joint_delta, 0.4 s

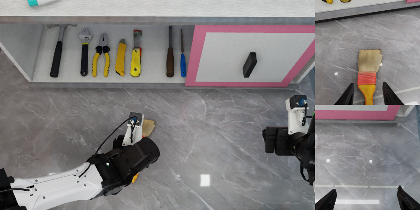R joints -14 57 38 -36 -8 -12, 262 -345 121, 57 0 -82, 0 -100 0, 92. L joints -58 89 41 -4 -31 -37, 263 55 64, 70 -14 -70, -20 -98 0, 44. Camera -1 -9 879, 42 1 -91, 0 -100 -1

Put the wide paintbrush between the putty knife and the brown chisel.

R500500500500500500501 L431482432526440426501
